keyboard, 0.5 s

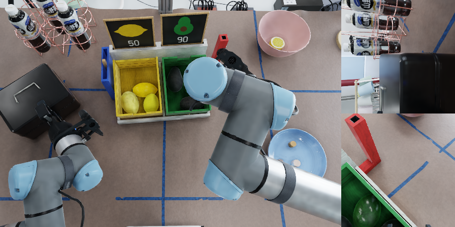R 136 626 279, 23 92 31, 73 4 -68, 48. L -391 690 249, -61 34 71, 22 94 -26, 74. Camera 786, 2 95 33, 100 -2 0

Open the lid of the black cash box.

R> d116 f3 s92 k7 q17 j1 L> a3 r8 w3 x1
